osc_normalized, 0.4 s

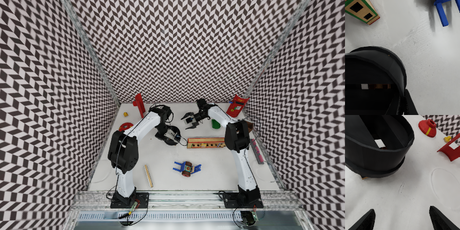R 454 -17 79, -9 80 -59, 81 41 43, 75. L 315 105 103, -12 -22 -97, -86 50 0, 6. Camera -44 66 797, 63 1 -78, 0 -100 -1

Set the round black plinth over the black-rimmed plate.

[0.000, 0.000, 0.000, 0.000, 0.000, 0.000, -0.67, 0.000, 0.002, -0.049, 0.016, 0.009, 0.008, 1.00]
